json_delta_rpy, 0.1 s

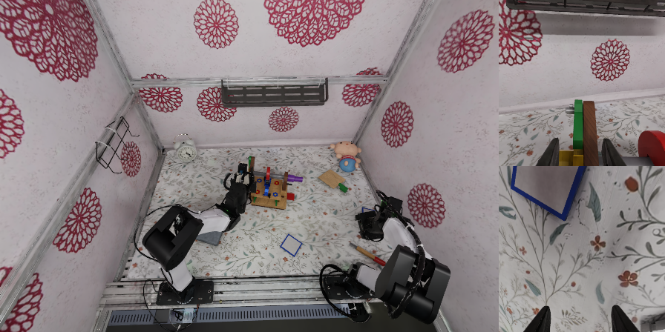R 218 -400 58, 39 -1 -92, -92 -12 -38, 46. L 410 66 219, 98 -22 -2, -22 -98 1, 34. Camera -133 65 891, 64 -1 -77, -3 -100 -1

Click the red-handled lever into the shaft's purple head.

{"right": {"position": {"x": -7.9, "y": -2.3, "z": -0.5}, "rotation": {"roll": 0.6, "pitch": 1.8, "yaw": -3.6}}}
